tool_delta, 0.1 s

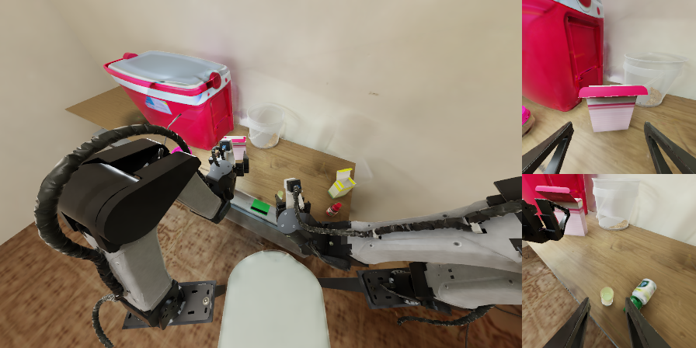R 89 447 230, -21 40 89, 97 0 23, 46. L -101 414 392, -1 10 99, 100 1 1, 93. Camera 511, 2 81 58, 100 -3 0

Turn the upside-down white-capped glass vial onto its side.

R500500500500500500499 L500490484500489501499
